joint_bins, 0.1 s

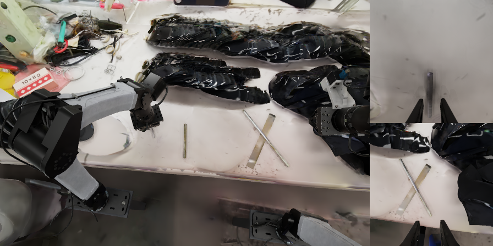R joints -7 73 75 -69 -8 -17, 280 -313 223, 40 9 -91, 19 -98 -1, 28. L joints -23 102 60 -46 1 -51, 280 182 23, 3 -2 -100, 47 -88 3, 24. Camera -1 3 733, 40 7 -91, 15 -99 -1

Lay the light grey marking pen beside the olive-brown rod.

131 128 118 137 126 124 75 128 128 128 128 128 127 66
